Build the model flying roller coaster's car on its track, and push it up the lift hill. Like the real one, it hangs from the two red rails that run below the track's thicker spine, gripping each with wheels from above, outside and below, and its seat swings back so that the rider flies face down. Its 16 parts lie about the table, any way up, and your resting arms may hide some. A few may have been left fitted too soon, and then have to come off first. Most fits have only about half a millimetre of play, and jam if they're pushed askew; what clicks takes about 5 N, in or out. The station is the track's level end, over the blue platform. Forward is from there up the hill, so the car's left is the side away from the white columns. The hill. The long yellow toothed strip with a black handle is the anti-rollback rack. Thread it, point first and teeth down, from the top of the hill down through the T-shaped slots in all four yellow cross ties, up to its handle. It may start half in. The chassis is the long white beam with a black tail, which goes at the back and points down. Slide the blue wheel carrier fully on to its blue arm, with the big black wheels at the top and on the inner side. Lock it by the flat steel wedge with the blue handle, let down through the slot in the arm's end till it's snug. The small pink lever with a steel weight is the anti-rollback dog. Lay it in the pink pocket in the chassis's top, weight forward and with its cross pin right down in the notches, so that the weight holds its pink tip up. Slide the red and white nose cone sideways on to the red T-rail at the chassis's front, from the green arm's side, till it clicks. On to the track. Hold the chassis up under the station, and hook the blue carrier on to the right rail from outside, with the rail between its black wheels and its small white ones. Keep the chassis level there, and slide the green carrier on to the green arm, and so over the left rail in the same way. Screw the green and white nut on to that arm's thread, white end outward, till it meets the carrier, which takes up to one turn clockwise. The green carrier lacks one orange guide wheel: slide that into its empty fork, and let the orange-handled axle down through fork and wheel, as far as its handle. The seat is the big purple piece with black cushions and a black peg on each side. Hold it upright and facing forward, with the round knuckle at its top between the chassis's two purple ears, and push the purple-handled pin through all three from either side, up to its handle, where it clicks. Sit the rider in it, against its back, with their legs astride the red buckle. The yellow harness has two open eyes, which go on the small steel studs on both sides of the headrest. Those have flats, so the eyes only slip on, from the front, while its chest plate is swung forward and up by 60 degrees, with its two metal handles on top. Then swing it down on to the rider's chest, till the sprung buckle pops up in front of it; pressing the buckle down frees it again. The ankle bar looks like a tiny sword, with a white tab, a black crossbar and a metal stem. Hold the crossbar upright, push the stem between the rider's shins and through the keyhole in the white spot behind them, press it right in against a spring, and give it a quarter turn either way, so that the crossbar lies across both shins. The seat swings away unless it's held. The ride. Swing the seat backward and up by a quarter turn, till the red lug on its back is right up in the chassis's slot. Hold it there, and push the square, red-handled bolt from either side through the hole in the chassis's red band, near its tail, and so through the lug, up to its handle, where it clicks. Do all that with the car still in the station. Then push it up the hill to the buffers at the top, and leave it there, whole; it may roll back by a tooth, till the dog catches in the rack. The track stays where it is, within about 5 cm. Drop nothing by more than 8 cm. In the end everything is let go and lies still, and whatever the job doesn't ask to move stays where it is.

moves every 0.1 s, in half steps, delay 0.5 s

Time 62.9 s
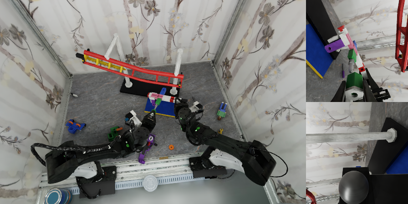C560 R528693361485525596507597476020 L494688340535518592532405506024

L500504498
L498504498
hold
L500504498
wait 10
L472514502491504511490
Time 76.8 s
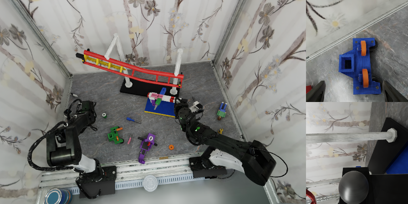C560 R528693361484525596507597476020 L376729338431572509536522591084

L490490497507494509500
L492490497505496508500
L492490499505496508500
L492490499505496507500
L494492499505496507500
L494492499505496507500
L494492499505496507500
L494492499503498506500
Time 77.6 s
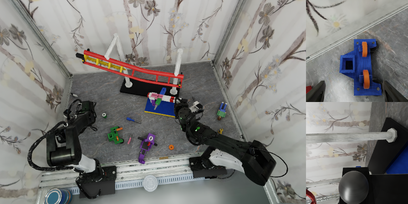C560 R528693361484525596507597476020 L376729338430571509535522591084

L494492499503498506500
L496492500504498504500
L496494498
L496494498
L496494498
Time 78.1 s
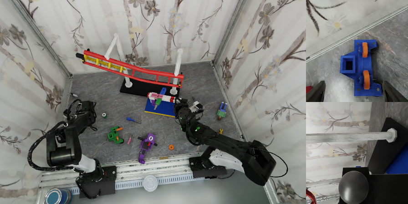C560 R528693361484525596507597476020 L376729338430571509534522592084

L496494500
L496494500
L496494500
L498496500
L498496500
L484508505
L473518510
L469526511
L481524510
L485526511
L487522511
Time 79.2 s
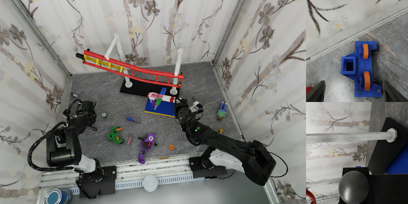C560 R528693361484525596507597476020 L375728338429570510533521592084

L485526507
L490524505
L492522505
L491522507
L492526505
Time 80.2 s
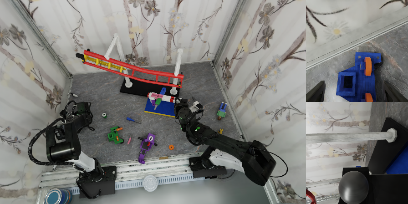C560 R528693361484525596507597476020 L367732339427568509530520593084

L504514504498504496500
L504514504496504496500
L504514502496504496500
L506516503496504496500
L506514503496504496500
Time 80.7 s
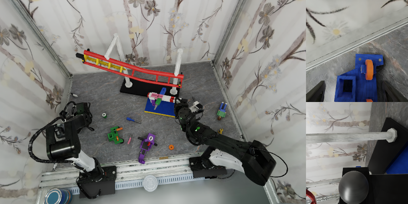C560 R528693361484525596507597476020 L366734340427568509530520593084

L504514502496504496500
L504514502496504496500
L504514502496504496500
L506516503496504496500
L506514503496504496500
L504514502496504496500
L504512502
L504512502
L504512502
L504512502
L504512502
L504510502
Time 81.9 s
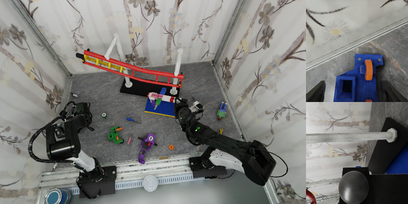C560 R528693361484525596507597476020 L366734340427568509531520593084

L502506502
hold
hold
L500500500500500500462
L500500500500500500462
L500500500500500500480
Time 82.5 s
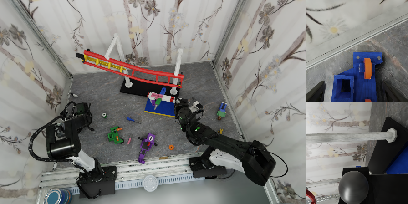C560 R528693361484525596507597476020 L367735340428569509532521592084

L500500500500500500487
L500500500500500500487
L500500500500500500487
L500484500
L500466500
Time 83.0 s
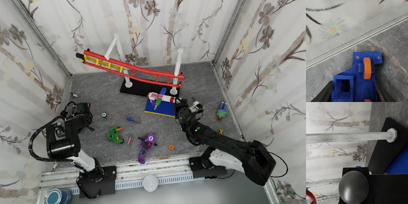C560 R528693361484525596507597476020 L367735340428569509532521592060

L500448500
L500432500
L497438506
L497452508
L498470504
L498476504
L495474508
L495474510506500503490
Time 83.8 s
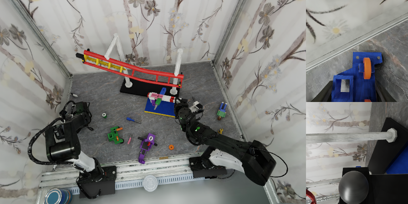C560 R528693361484525596507597476020 L367730339429570509533522592060

L495474512506500503490
L495474512506498505490
L495472510508498505490
L495472512508498505490
L495472512508498505490
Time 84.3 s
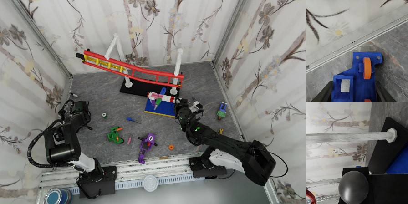C560 R528693361484525596507597476020 L368730339429570508533523592060

L495472512508498505490
L495472512506498505490
L495472512508498505490
L495472512508498505490
L495472512508498505490
L495472512508498505490
L495472512508498505490
L495472512508498505490
L495472512508498505490
L495474512508498505490
L495478508506498505490
L496486502
L498494498
L498494498
L498494500
L498494500
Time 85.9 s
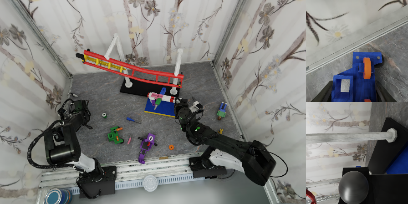C560 R528693361484525596507597476020 L367728340429570509533521592060

R488500495502484504490 L520484502505508488490
R477498490503468508490 L544474504510516477490
R465498485505454510490 L566468508515524463490
R456500478505444510490 L578470509514528457490
R448502475505438510490 L586482508510532453490
R444500471505434510490 L592486508508534451490
R441496469507432513490 L593484510509536449490
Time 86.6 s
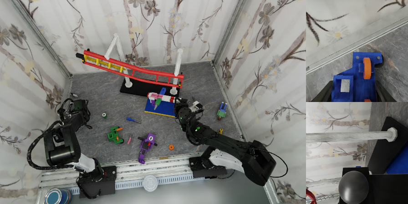C560 R527692362480524595506597477020 L369726340432572512535518592060

R437494464509430513490 L595480512511538449490
R437494462509430513490 L597478515513538449490
R437498460509430513490 L597476511513538449490
R441496459509430513490 L597476511513538449490
R444494457511430513490 L597472513515538449490
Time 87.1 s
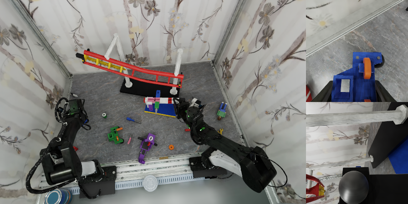C560 R524693361456521587505598479020 L380719340451583527548499588060

R446492455511430515490 L595468512517536447490
R446486455513430515490 L593464512517536447490
R448478455515430517490 L593462512519536447490
R450468457516432520490 L595458512519536447490
R453464460516432520490 L595458510521538448490
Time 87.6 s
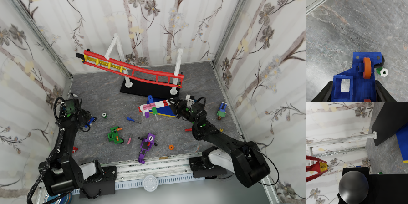C560 R515694358425515564504598481020 L397714342486590542561474575060

R458468458516434520490 L595452512521538448490
R461474458515434517490 L595450512523536448490
R466480457511434517490 L597446513523536446490
R477484464509452511490 L597446511523538446490
R489488469507468507490 L597444511525538444490
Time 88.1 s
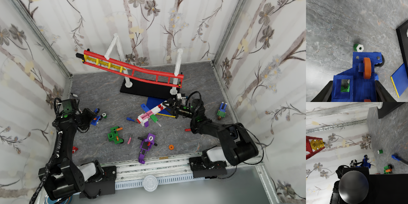C560 R507695355407508536502599484020 L410709343516586548562453563060

R498490472504482502490 L599444513527538444490
R498498482500488502490 L601446513527538444490
R499504490498494500490 L602450509523538442490
R499506494 L598454505519538441490
R498510496494496497490 L596454504519538441490
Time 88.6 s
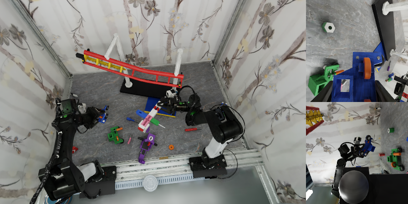C560 R501692352400497504496599489020 L424703344546573550555432549060

R498512496494496497490 L594452502521540442490
R498512496494496497490 L592448500521540442490
R498512498494498497490 L586446500521538444490
R498512498494498497490 L564452498520532456490
R498512498494498497490 L557452495519530462490
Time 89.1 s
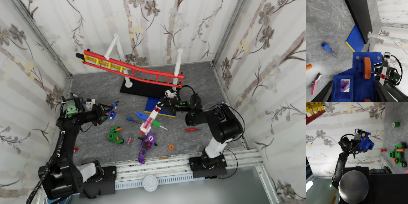C560 R501690349400495498495600493020 L440694346574548546538412530060

R498512500494498497490 L551454494519526466490
R498512498494498497490 L551460490519526470490
R498512498494498497490 L541468486516524475490
R498512498494498497490 L534470483516520483490
R498512498494498497490 L530476477515516489490
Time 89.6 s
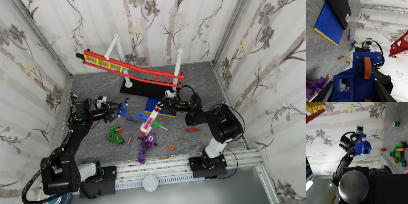C560 R501690349400495498495600493020 L453689347590523538516403519060

R498512498494498497490 L529486472510514495490
R498512498494498497490 L527496472506512497490
R498512500494498497490 L524498476506510499490
R498510500494498497490 L522498478508508499490
R498508500 L516496481508506499490
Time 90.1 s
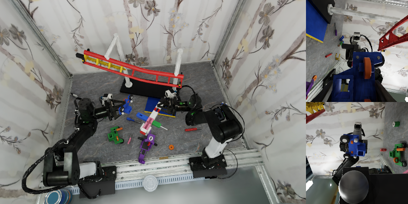C560 R501690349400495498495600493020 L460684348594508532504401513060

R498504500 L510498483508506499490
L507498485508506499490
L507498485508506499490
L507498485508506499490
L507500485506506499490
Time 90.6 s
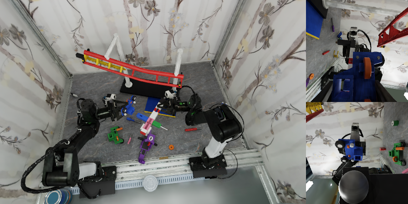C560 R501691349400495497496600492020 L463684346595508529504401513060

L507500485508506499490
L507500485508506499490
L507498485508506499490
L507498487508506499490
L507498487508506499490
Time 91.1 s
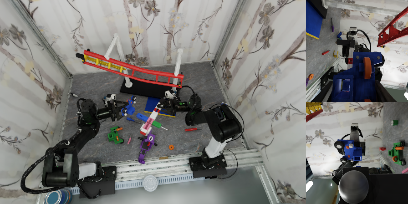C560 R501691349400496497496599491020 L463684346595508530504401513060

L507498485508506499490
L507500485506506501490
L507500485506506501490
L507500485506508501490
L507502487506508501490
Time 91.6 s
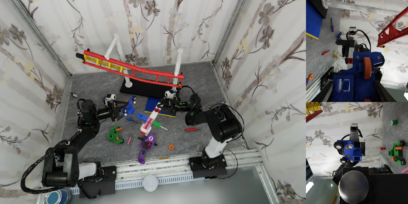C560 R501691349400496497496599490020 L463684346595507530503401513060

L507502487506508501490
L507502487506508501490
L509502487506508501490
L509502487506508501490
L509500487508508501490
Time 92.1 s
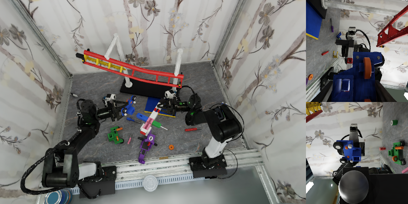C560 R501691349400496497496599490020 L463684346595507530503401513060

L507500487508508501490
L507500487508508499490
L507500487506508499490
L507500487506508499490
L507502487506508501490
L507502487506508501490
L514502483510506501490
L518504481512506501490
L522504480514506501490
L522502478514506501490
L522498480514506501490
L518496481514504501490
L511498485514504501490
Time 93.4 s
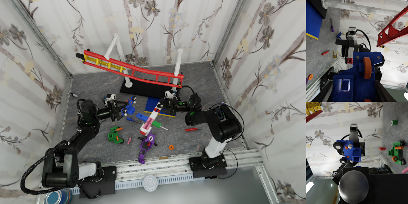C560 R501691349400496497496599490020 L464684346595507530504401513060

L507500487512504501490
L505502486510506501490
L505502486510506499490
L507502485510506499490
L507502487508506499490
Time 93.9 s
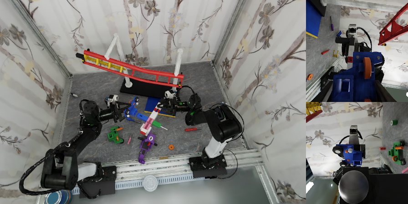C560 R501691349400496497496599490020 L467684344595507530504401511060

L507502487508506499490
L507500487508506499490
L507500487508506501490
L507502487508506501490
L507502487508506501490
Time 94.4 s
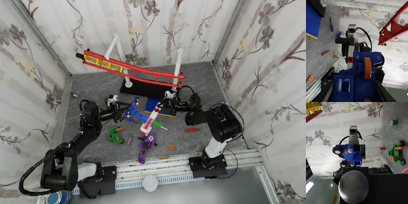C560 R501691349400496497496599490020 L466684344595507530504401510060

L507502487508506501490
L507502487506506501490
L507502487506508499490
L505502486506506499490
L505502488506506499490
L505500488506506501490
L505500490506506501490
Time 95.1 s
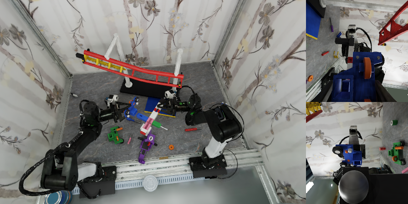C560 R501691349400496497496599490020 L467684344595507530505401509060

L505500490506506501490
L505500490504506498490
L505500490504506498490
L505498490504506498490
L505500490504506498490
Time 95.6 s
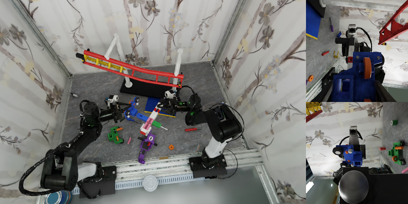C560 R501691349400496497496599490020 L467684344595507530505400509060

L505500490504506498490
L505500490504506498490
L505500490504506500490
L505500490504506500490
L505502490
L505502490
L505502490
L505502490
L505502490
L503502490
L503502492
L500500496
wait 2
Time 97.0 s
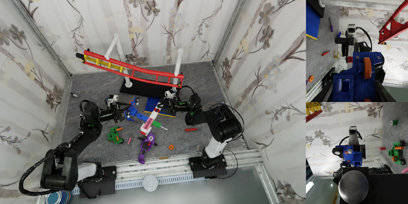C560 R501691349400496497496599490020 L467684343595507530505400507060

hold
hold
L500498498
L502498498502498498490
hold
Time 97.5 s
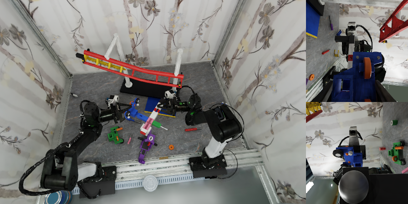C560 R501691349400496497496599490020 L467684342596507528505400507060

hold
L500496502
L498498504
L498500504
hold
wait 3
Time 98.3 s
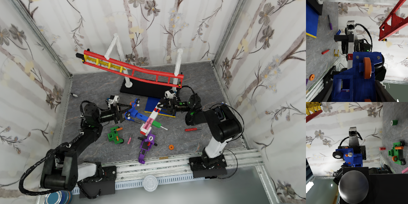C560 R501691349400496497496599490020 L468684342596506528505400505060

hold
hold
hold
hold
hold
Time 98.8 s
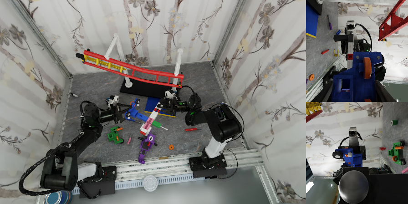C560 R501691349400496497496599490020 L468684342596506528504400505060

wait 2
L506500499
L510500495
L513500493
L517498491
L517496491
L515494491
L515496491
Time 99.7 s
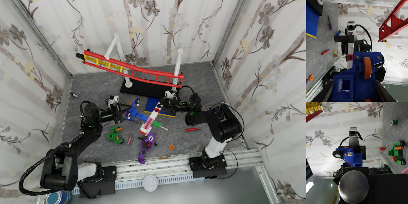C560 R501691349400496497496599490020 L468684342596506529504400506060

L517496491
L517498493
L517498493
L517498493
L515498493
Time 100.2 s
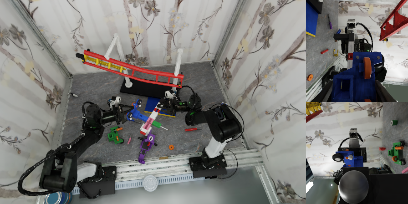C560 R501691349400496497496599490020 L470684340596506528504400506060

L515498493
L515498493
L515498493
L515498493
L515498493
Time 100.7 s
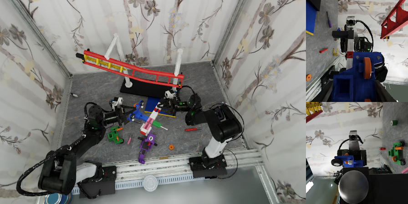C560 R501691349400496497496599490020 L474684339596506528504400506060

L515500493
L515500493
L515500491
L515500493
L515500493
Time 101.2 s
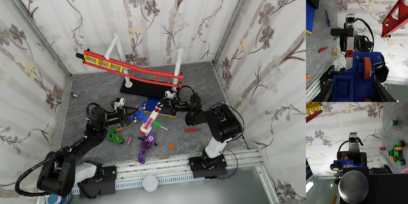C560 R501691349400496497496599490020 L476684337596506528505400506060

L515500493
L515500493
L515500491
L517500491
L515500493
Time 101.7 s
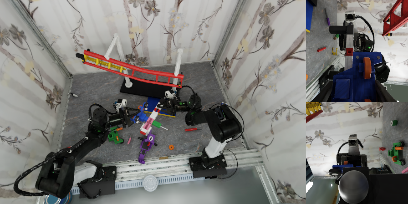C560 R501691349400496497496599491020 L479684336596506528505400506060

L515500493
L515500493
L515500493
L510500495
L508500495
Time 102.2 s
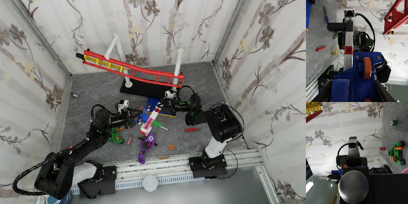C560 R501691349400496497496599490020 L482684334596506528505400505060

L508500495
L508500495
L508500495
L508500495
L508500495
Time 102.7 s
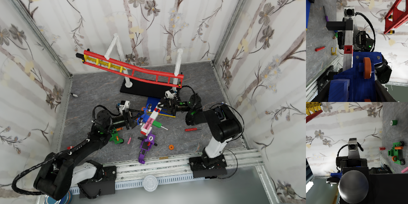C560 R501691349400496497496599490020 L483684334596506529505400505060

L508500497
L504498498
L500496502
L500496502500502500524
L500496502500502502524
L502496500500502502518
R502500504 L502496500
R503500506 L502496500
R504500504 L502496500
R504500504 L480496502
R504500504 L455494506
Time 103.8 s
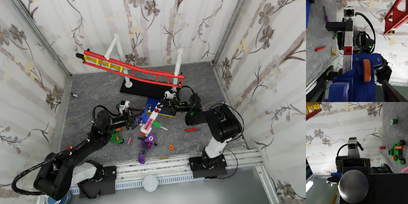C560 R500691348400496496496599490020 L483684334595506529505400505083

R504500504 L439498507504504502500
R504500502 L440506501508512505500
L457524492517526512494
L469536487524536518494
L479542490532542521492
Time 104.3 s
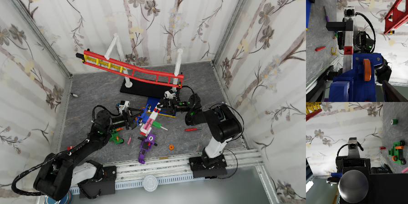C560 R500691348400496496496599490020 L480684335595506530504400505083

R504500502 L479536492538544521495
R502500502 L478536494543544518493
L477540492543544518495
L477548490539542515493
L475550486537542515495
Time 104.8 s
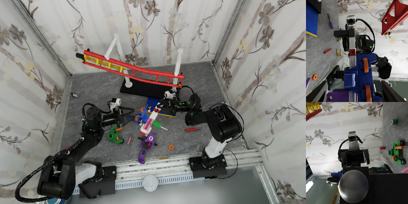C560 R500691348400496496496599490020 L470687337597509524511401494076

L471552483539542515492
L469550485543544514494
L467548485547546514492
L465546487551548517495
L465548489553550519493
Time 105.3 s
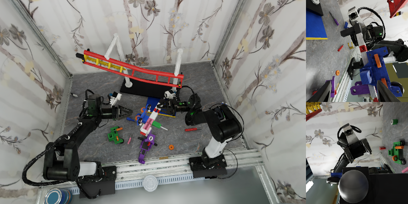C560 R500691348400496496496599490020 L466692341598518508520408465065

L465548489553550519495
L467546489549548518492
L471542485543544518495
L473538488537540515495
L474536494533538515500
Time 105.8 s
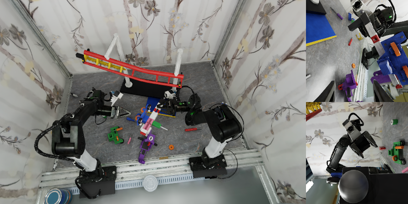C560 R500691348400496496496599490020 L463699344596526497520420443054

L476542500531536515500
L476544500529534517500
L476546500527534516500
L478548504529534517500
L479550508529534517500
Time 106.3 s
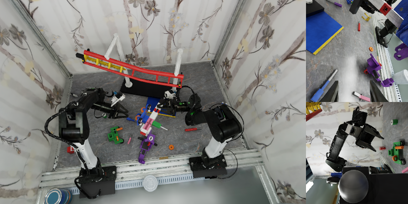C560 R500691348400496497496599490020 L458708347589543485510449414044

L481554508529534517500
L481552508527534514500
L486548505523532514500
L490542501517528512500
L497528494507520507500
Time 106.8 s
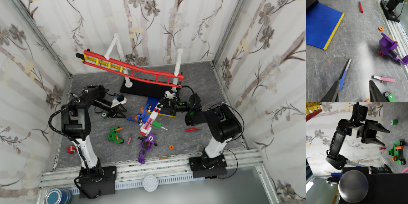C560 R500691348400496497496599490020 L453717351578559481494476403044

L497524492504518504500
L499522490500516504500
L499524488500516504500
L499524488500516504500
L499524488500516504500
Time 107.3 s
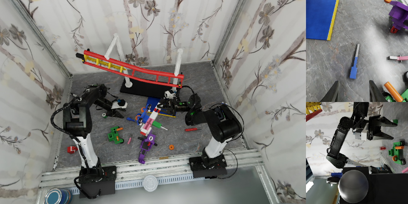C560 R500691348400496497496599490020 L449725354569570482479495402044

L501526486498514504500
L504522482494512501500
L506516480490508499500
L506512476486504499500
L506512474484504499500
